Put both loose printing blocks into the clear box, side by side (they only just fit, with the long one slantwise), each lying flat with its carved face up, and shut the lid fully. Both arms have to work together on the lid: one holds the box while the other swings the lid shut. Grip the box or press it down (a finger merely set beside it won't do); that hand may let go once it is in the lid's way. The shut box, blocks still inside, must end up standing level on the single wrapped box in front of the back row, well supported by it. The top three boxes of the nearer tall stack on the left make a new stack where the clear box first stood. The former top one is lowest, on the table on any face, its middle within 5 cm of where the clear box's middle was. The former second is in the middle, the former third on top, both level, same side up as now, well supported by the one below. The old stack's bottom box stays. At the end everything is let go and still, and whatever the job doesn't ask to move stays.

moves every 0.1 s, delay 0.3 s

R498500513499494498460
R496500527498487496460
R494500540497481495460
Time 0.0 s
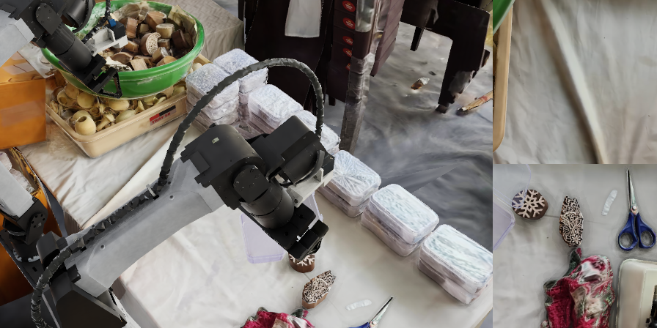C543 R519652374535588532567501426093 L423653476534589532571499429093

R496501545496479493468
R500498532497485494477
R500500531497485494493
R499502533496483494500
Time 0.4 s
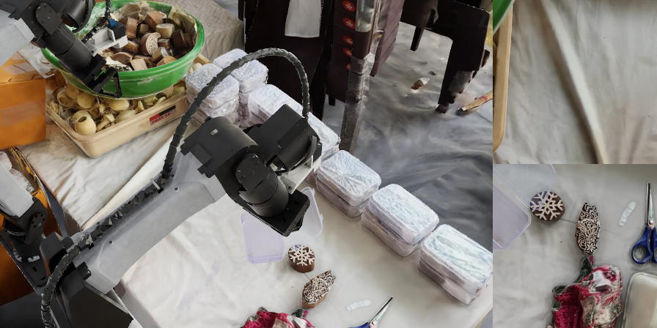C543 R517653383532588535577498436038 L423653476534589532571499429093

R498503530497485495500
R498511532495484496500
R498516531494484497500
R498516529494485497500
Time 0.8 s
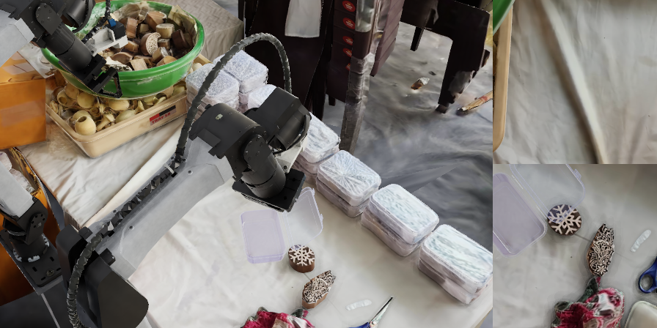C543 R515655395528589537588491453023 L423653476534589532571499429093

R498522528493486499500
R498527525493487500500
R497532525491487502500
R497539523490487503500
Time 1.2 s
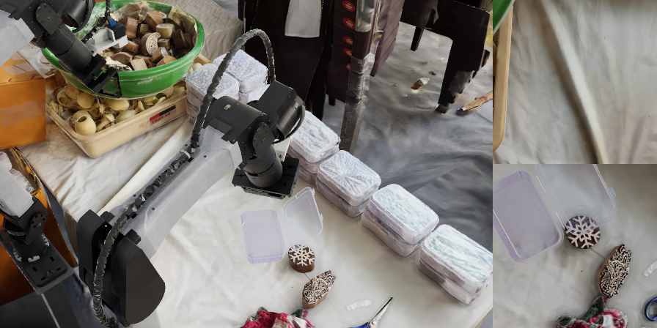C543 R514660403524591535593488466023 L423653476534589532571499429093

R496543521488488504500
R496544519488488504500
R496533514491491503500
R496533513491491503500
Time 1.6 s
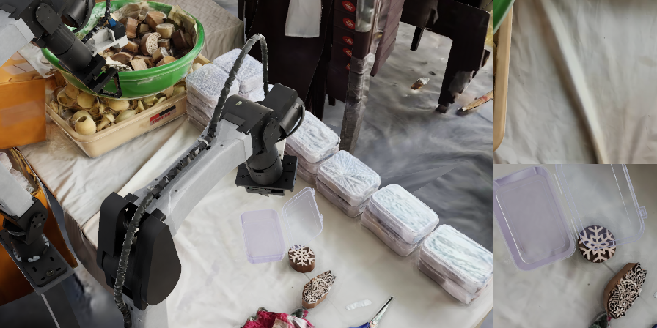C543 R513670410518594529597488479023 L423653476534589532571499429093

R495535513490490504500
R494542516488489505500
R495534513490491504500
R496531514491491504500
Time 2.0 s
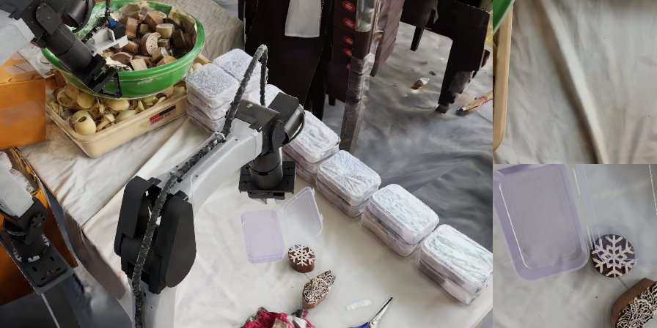C543 R513682416513597521599489490023 L423653476534589532571499429093

R497528516492490503500
R496533519491489504500
R494530512491491504500
R493533509491492504500
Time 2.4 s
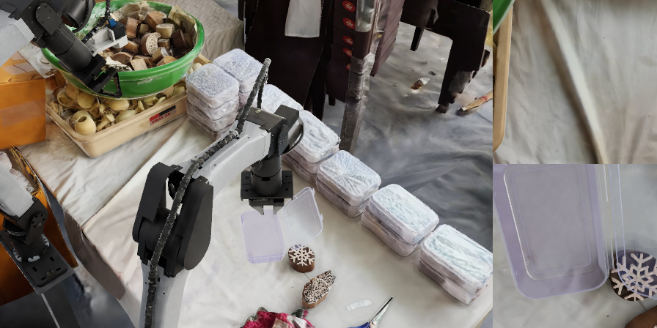C543 R512694421507599512600493500023 L423653476534589532571499429093

R495533509491492504500
R496531510492492503500
R496533506494494503500
R495531500495496502500
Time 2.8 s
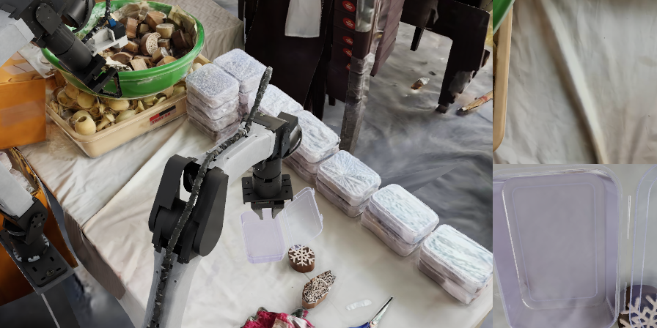C543 R511704426503600504600497508023 L423653476534589532571499429093

R496522497497498502500
R495523496497498502500
R495523495496499502500
R495524495496499502500
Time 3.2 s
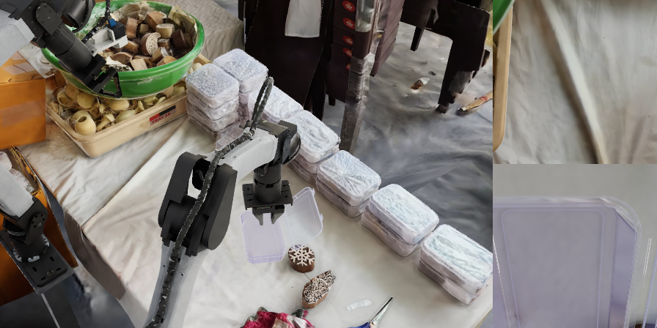C543 R511712429502600502599498512023 L423653476534589532571499429093

R495519495496499502500
R494517495496499502500
R494517494496499502500
R493518493496499503500
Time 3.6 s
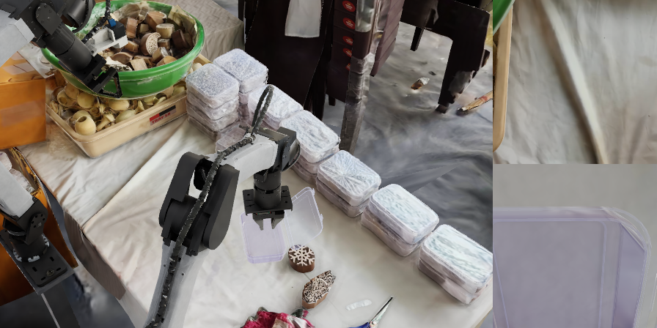C543 R512716429503600502599497513023 L423653476534589532571499429093

R493519493495499503500
R493519493495499503500
R493516493496499503500
R493513492495499503500
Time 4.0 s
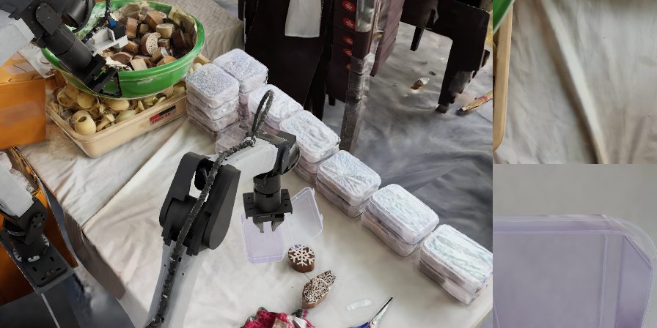C543 R512719429503600502599497513023 L423653476534589532571499429093

R493510493496499503500
R493509494496499503500
R493509493496499503500
R493509493495499503500
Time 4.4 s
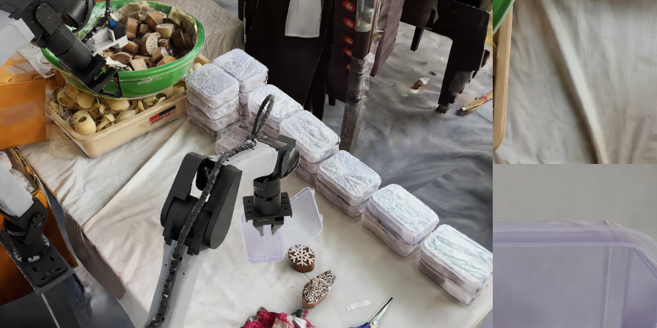C543 R512721429503600502599497513023 L423653476534589532571499429093

R493508493496499503500
R494506494496499502500
R496502495498499502500
R498500497
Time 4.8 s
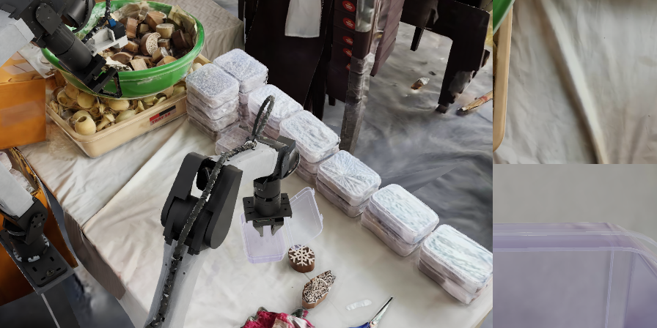C543 R511722429502600501599498513023 L423653476534589532571499429093

R499499498
hold
hold
hold
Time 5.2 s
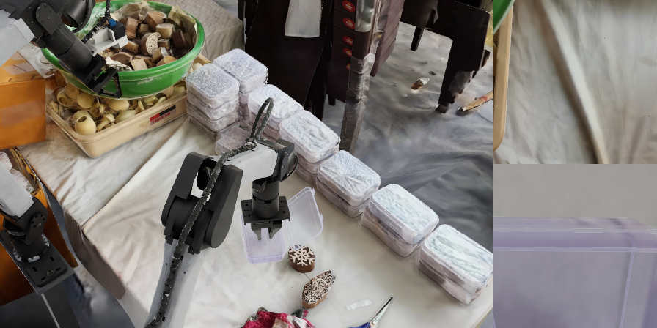C543 R510723428501600499599499514023 L423653476534589532571499429093

hold
R500499501500501500540
R500499501500500500540
R500499501500500500536
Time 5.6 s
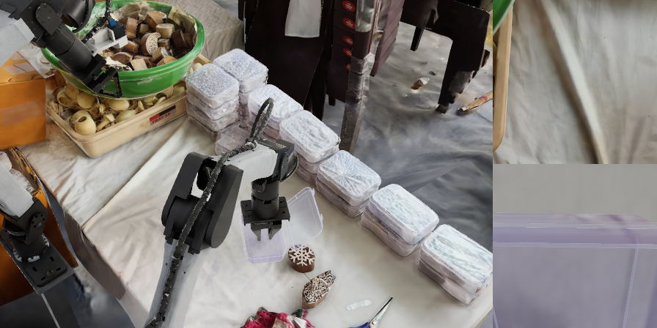C543 R510723427501600498599500514023 L423653476534589532571499429093

R501499501500501500516
R501499501501501499508
R501499502501500499508
R501499502501500499508
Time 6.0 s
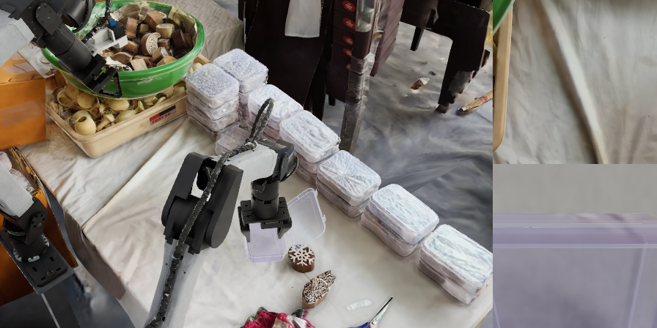C543 R510723427500600498599500514069 L423653476534589532571499429093

R502499502501500499508
R501499502501500499507
R501499502501500499507
R501499501501500499508
R501499501500500500508
R501500501500500500508
R501499501500500500507
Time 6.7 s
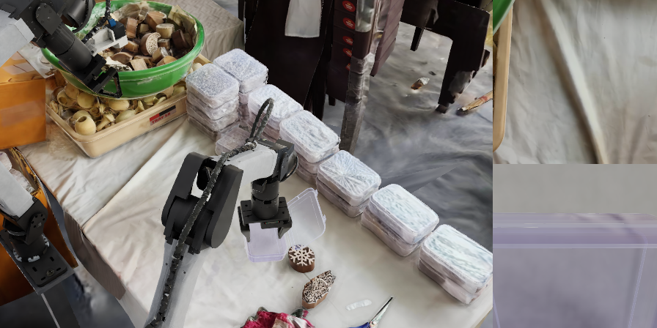C543 R510723427500600498599500514069 L423653476534589532571499429093

R491499504500499500507
R482499508500498500508
R472499512500497500508
R467499513500496500508
R477500508500498500507
R481500505500499500507
R483499504500500501507
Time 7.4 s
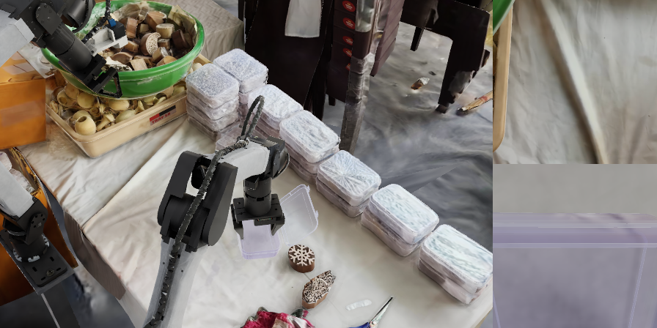C543 R504723430501600498598500518069 L423653476534589532571499429093

R481499504500500501507
R481499503500499501507
R482499503500499501507
R484499502500499502507
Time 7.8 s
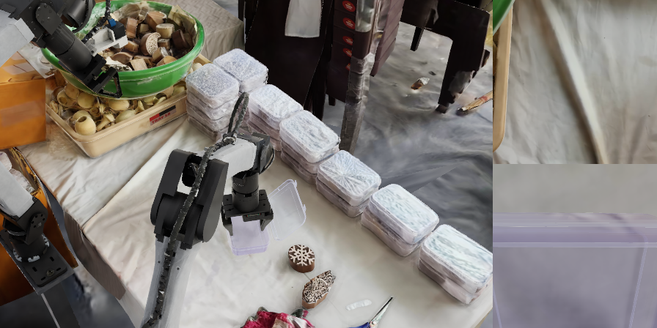C543 R499724433502600498598499520070 L423653476534589532571499429093

R485499502500499502507
R484499502500499502507
R485499502500499502506
R485500501500500502506
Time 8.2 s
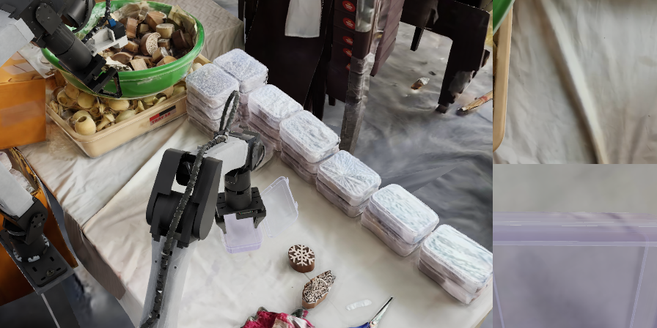C543 R495723434502600499598498521070 L423653476534589532571499429093

R488500500500500502506
R491500500500500502506
R492500499499500502506
R492500499499500502506
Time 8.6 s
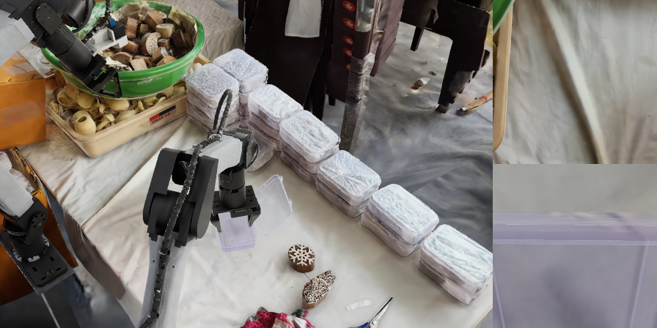C543 R493723435502600499597498522071 L423653476534589532571499429093

R492500499499500502506
R492500499499500502506
R493500499499500502506
R494500499499500502506
R496500498500500501506
R497500498500500501506
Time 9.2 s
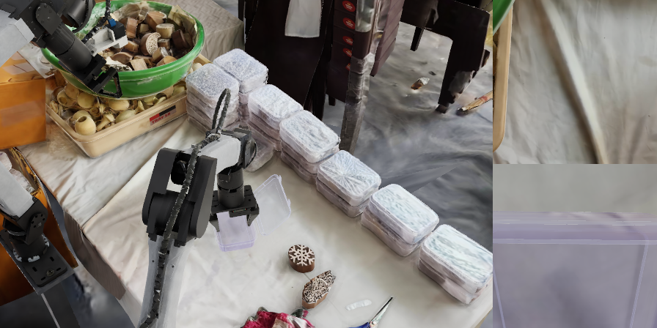C543 R492723435502600499598498522071 L423653476534589532571499429093

R498500498500500501506
R498500498500500501506
R498500498500500501506
R498500498500500501506
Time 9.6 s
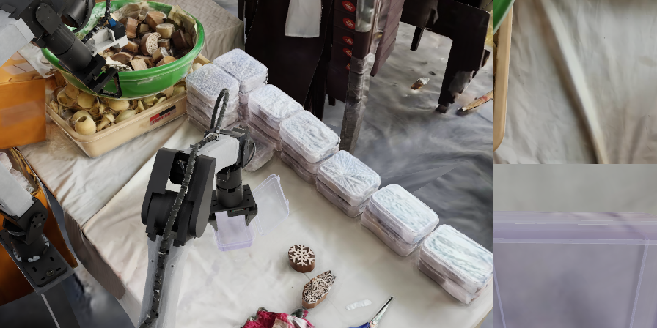C543 R491723435502600499598498522071 L423653476534589532571499429093

R499500498499500501506
R500500499499500501506
R500501499499500501506
R500500499499500501506
R500491499
R500481499
R502466499
R508453503502500497500
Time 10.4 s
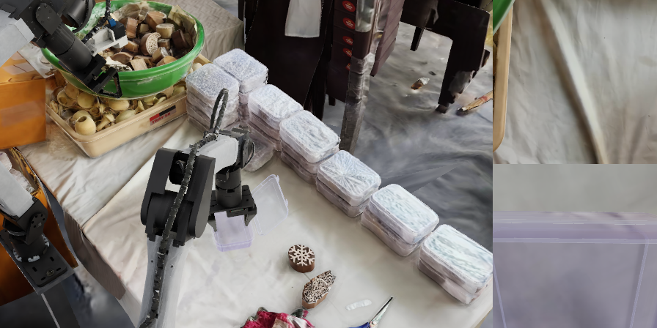C543 R490723435501600499598499522071 L423653476534589532571499429093

R520448496504508495500
R531447485506515493500
R539453475506521493500
R547460472506524492500
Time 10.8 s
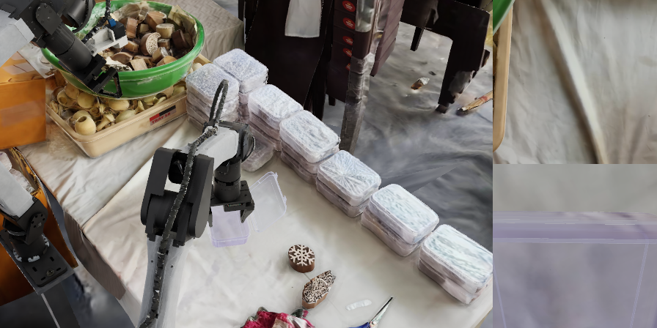C543 R488717434496600496597505522071 L423653476534589532571499429093

R539473477505520493500
R537483478503520493500
R539487477502522494500
R535487482503518493500
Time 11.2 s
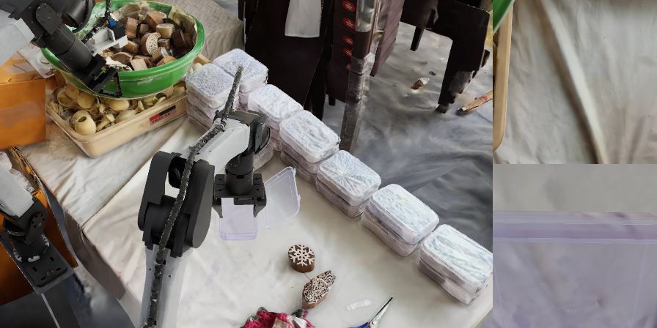C543 R498704426497600501600503501071 L423653476534589532571499429093

R539488480503520493500
R541490477502522493500
R536491483502518493500
R540493480502520493500
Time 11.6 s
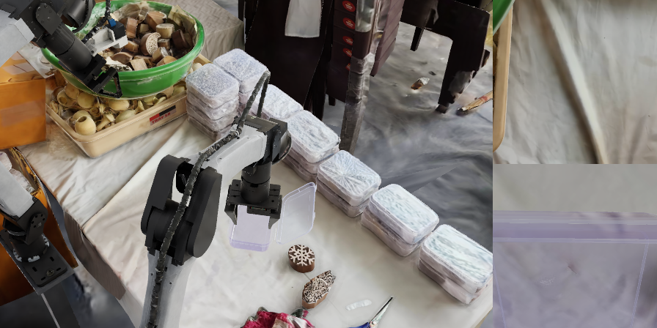C543 R504703420496600500599504485071 L423653476534589532571499429093

R541494478502521493500
R536494482502518493500
R540494480501520492500
R542494479501521492500
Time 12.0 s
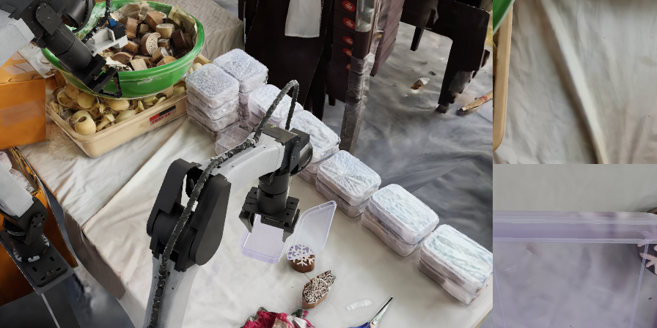C543 R513704412495600499593504464071 L423653476534589532571499429093

R537494482501518492500
R538496480500518492500
R536497482500517493500
R535498483499516493500
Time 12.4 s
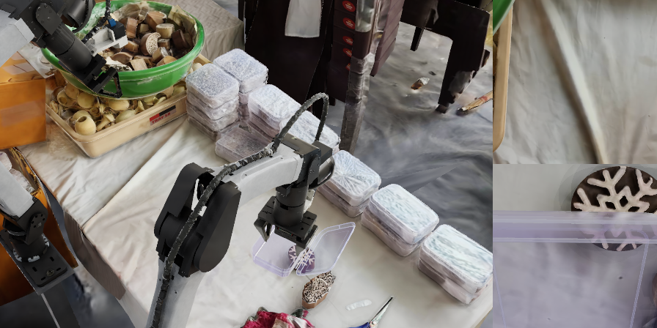C543 R521705405494600499584504447071 L423653476534589532571499429093

R533498485499513493500
R530499488499511493500
R528500490499510493500
R527500492498509493500
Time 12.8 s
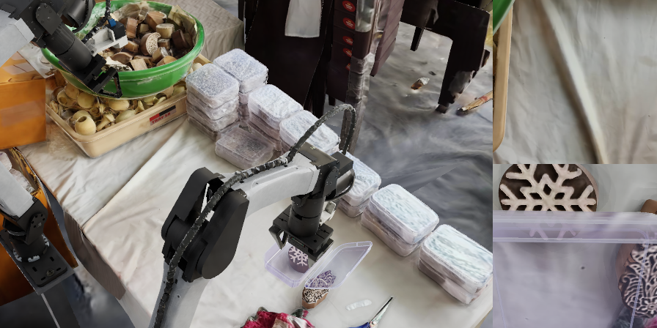C543 R527705399494600500575504435071 L423653476534589532571499429093

R527500492498508493500
R527500493498507493500
R526500492498507493500
R526499492498507493500
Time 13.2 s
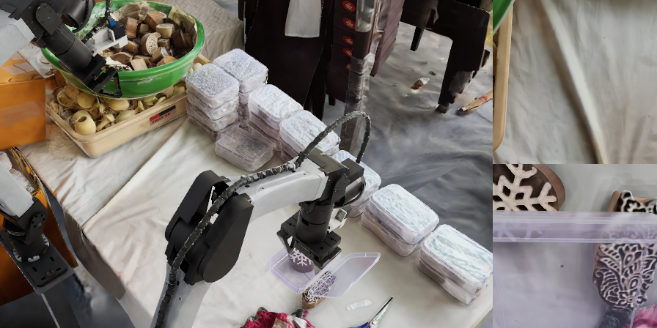C543 R530705397494600500570504429071 L423653476534589532571499429093

R525499493498506493500
R523499495498505493500
R520499496498503493500
R519498497498503493500
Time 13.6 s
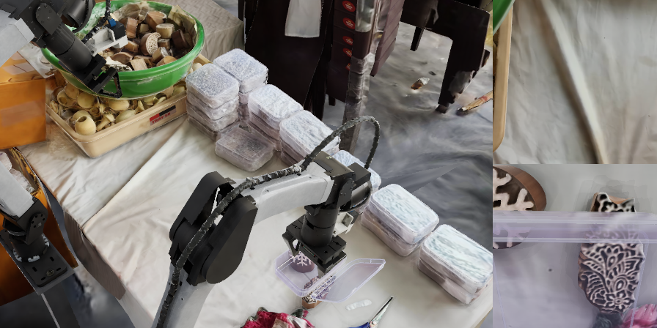C543 R532705395494600500567504426071 L423653476534589532571499429093

R519498497498502493500
R519498497498502493500
R517499497498502494500
R513500497498501495500
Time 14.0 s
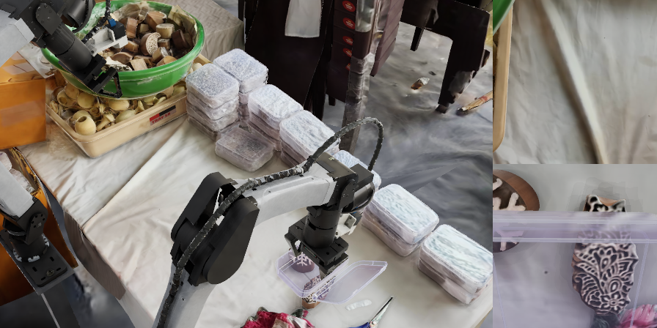C543 R532705395494600500566504425071 L423653476534589532571499429093

R508500498499501497500
R504500499
hold
hold
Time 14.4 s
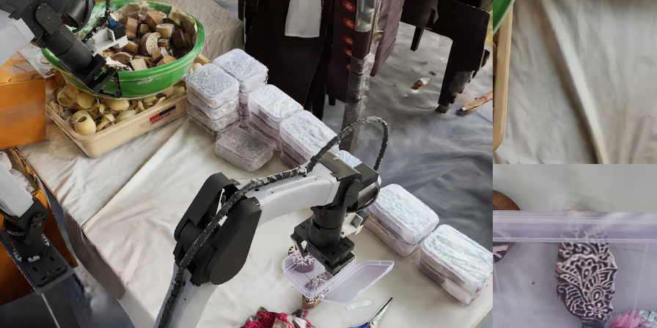C543 R536705394498600499564500424071 L423653476534589532571499429093

hold
hold
hold
R492500507500493500500
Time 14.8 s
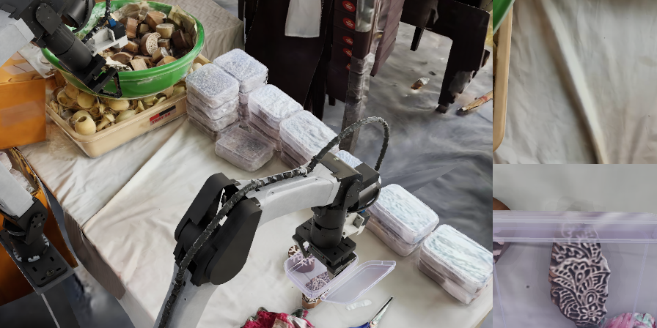C543 R537705394499600499564499423071 L423653476534589532571499429093

R485501513500486500500
R478502519500478500500
R471502523500473500500
R468503523500471501500
R469501521500471501500
R470499520501471500500
R470499520501470500500
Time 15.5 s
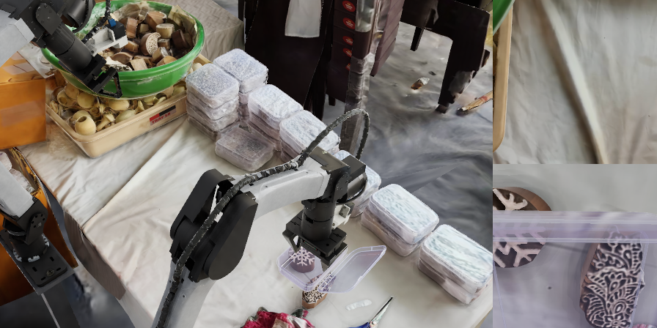C543 R532706400499600498577499436071 L423653476534589532571499429093

R469499520501470500500
R469497521501470500500
R469497520501470500500
R469498520501470500500
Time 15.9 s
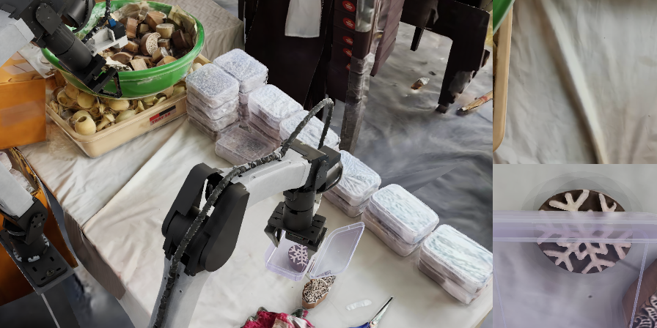C543 R523708408499600498593500462071 L423653476534589532571499429093

R470499520500470500500
R470500520500470500500
R471500521500470500500
R472501522500470500500
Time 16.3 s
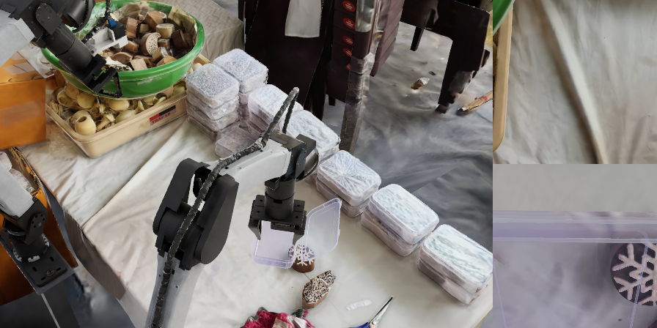C543 R514708415500600498599500490071 L423653476534589532571499429093

R472502522500470501500
R471503521499470501500
R471504521499470501500
R471503520499470501500
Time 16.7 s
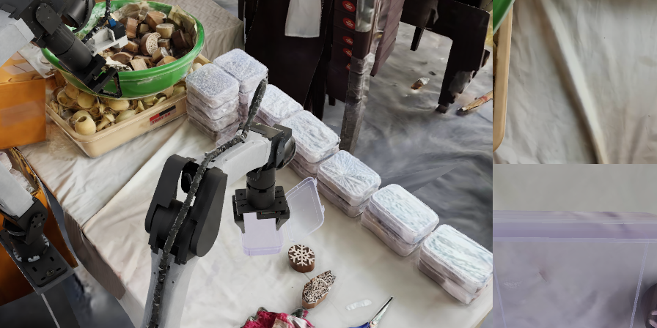C543 R505708422501600499598499518071 L423653476534589532571499429093

R469508520498471501500
R467512520498473501500
R475511513498480501500
R479515510498487502500
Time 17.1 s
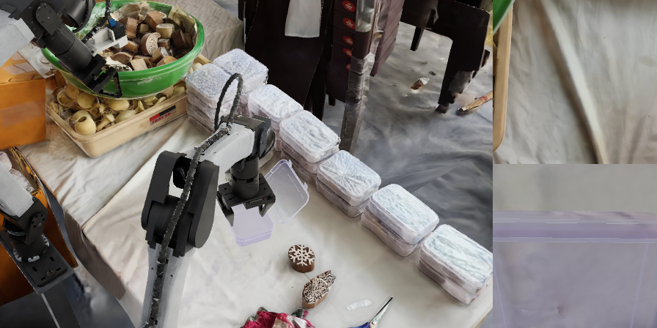C543 R498709430502600501590498544071 L423653476534589532571499429093

R484516509499492501500
R486517509500495501500
R487517508500496501500
R487517506500497501500
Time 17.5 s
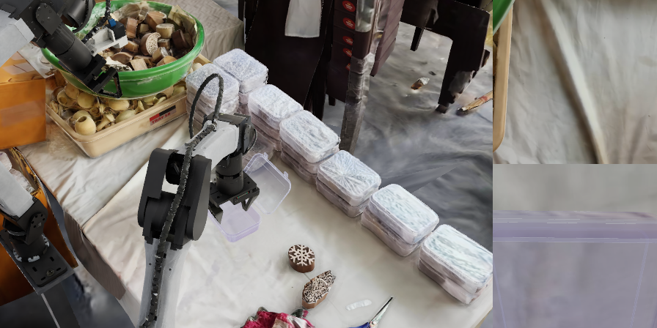C543 R491713434502600499582499557071 L423653476534589532571499429093

R489517503499497501500
R489518500498498502500
R490515497497498502500
R491514496497499502500
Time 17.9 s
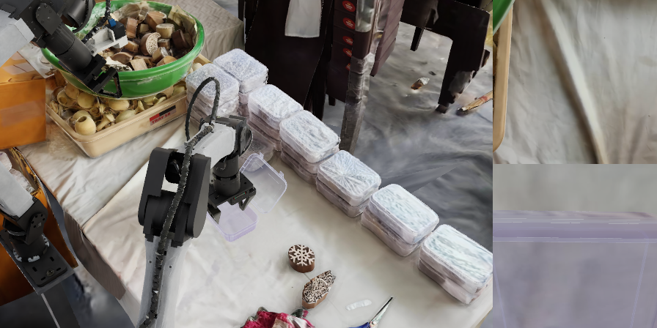C543 R490716438502600501581498559071 L423653476534589532571499429093

R491514495498499502500
R491515495498499502500
R491516494497499502500
R492512496498499502500
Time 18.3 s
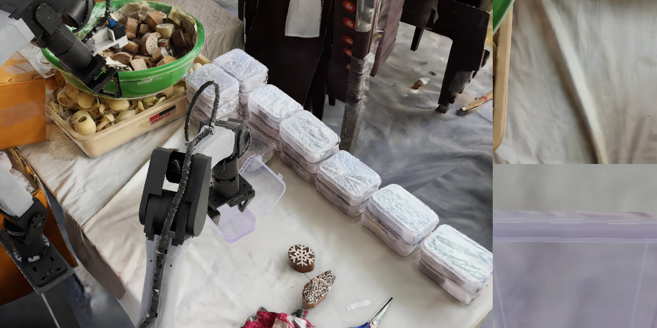C543 R489719439502600501581498559071 L423653476534589532571499429093

R492510496498498502500
R491509495498498502500
R491508494497498502500
R491508494497498502500
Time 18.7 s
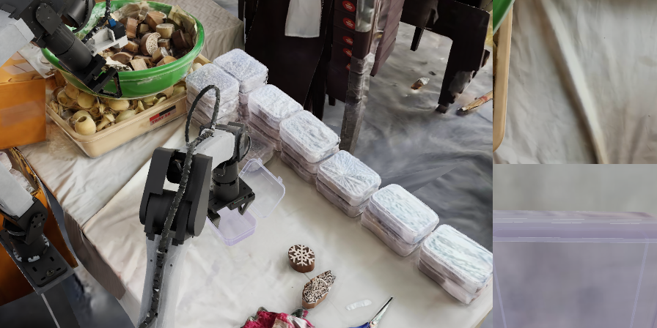C543 R489721438502600501581498559071 L423653476534589532571499429093

R491507494497498502500
R492506495497499502500
R495504496
R497502498
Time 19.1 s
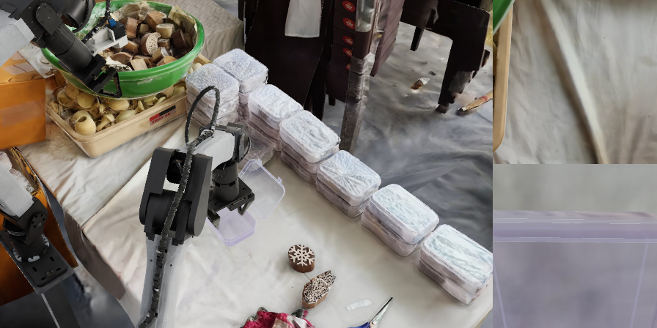C543 R488722438502600500580498559071 L423653476534589532571499429093

R498500498
R498500498
R498500498
R498500498
